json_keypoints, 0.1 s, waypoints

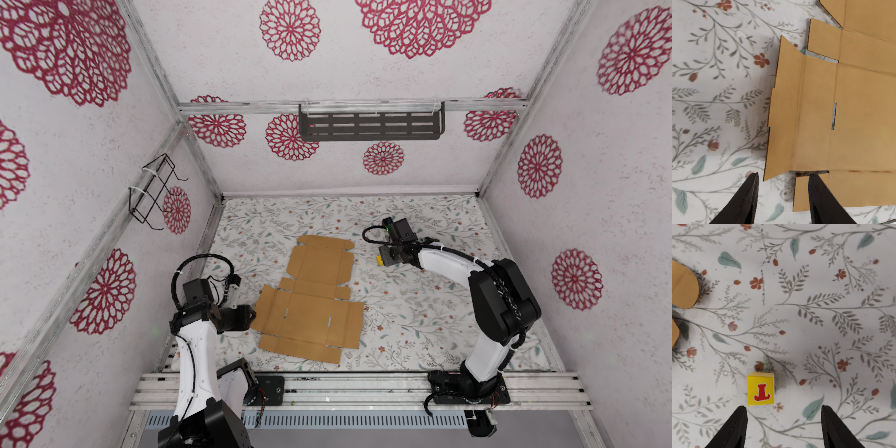R 404 -132 74, 54 13 -83, 29 -96 4, 52. L 181 318 93, 42 -25 -87, -9 -97 23, 38. Camera -126 41 891, 63 1 -78, -1 -100 -2
{"right": {"points": [339.8, -146.9, 174.0, 394.0, -97.0, 72.7, 414.7, -166.1, 75.4]}, "left": {"points": [131.4, 347.8, 198.0, 178.9, 290.0, 99.8, 184.1, 346.1, 86.3]}}

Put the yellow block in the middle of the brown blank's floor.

{"right": {"points": [348.3, -129.6, 174.8, 390.8, -77.0, 69.4, 415.1, -144.3, 69.9]}, "left": {"points": [119.6, 345.1, 205.4, 156.0, 282.0, 106.6, 163.0, 331.5, 91.3]}}
